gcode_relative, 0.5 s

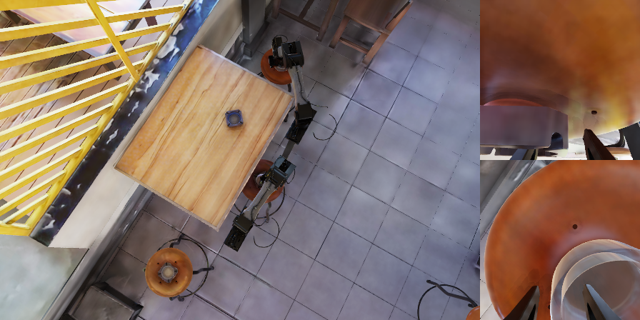R 331 -687 -260, 16 -19 -97, -76 -65 0, 46. L 18 32 -256, 28 31 -91, -74 67 0, 46. Camera -44 398 1789, 12 -21 -97, -86 -50 0

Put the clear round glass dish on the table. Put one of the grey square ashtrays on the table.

T1 G91 G1 X0.6 Y-0.4 Z-0.2 A0.0 B0.4 C-0.3 S2.0
T2 G91 G1 X0.0 Y0.0 Z0.0 A0.0 B0.0 C0.0 S1.4
